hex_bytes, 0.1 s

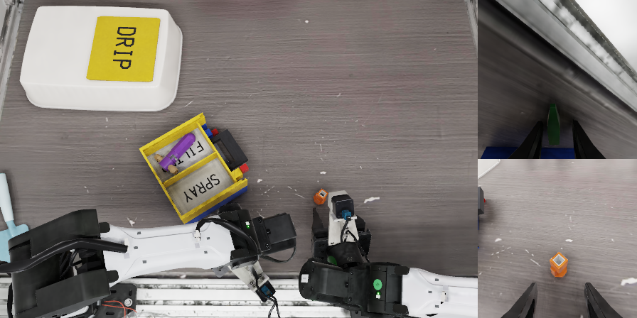R 162 798 167, -11 50 86, 99 -2 13, 49. L -39 836 110, -12 98 13, -77 -1 -63, 34. Camera 851, -2 94 33, 100 2 0

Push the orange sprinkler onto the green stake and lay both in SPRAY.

8008008008008008007D48008008007F67F8800A6C
